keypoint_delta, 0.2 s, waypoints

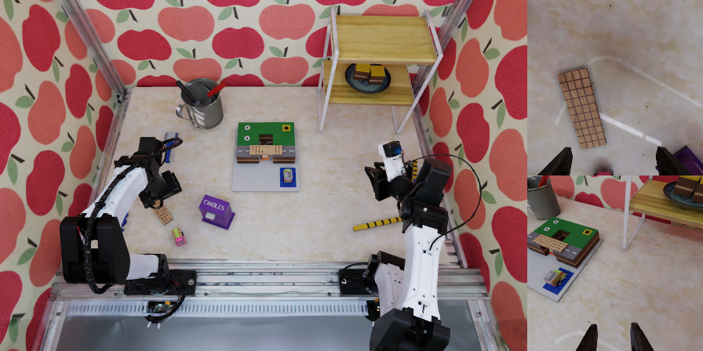R 285 753 437, -37 47 80, 91 0 41, 28. L -316 886 423, -5 98 17, 88 -4 48, 70. Camera 968, -1 87 48, 100 1 0

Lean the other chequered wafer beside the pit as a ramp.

R500500500496500498504501502 L483501489482502503496497481
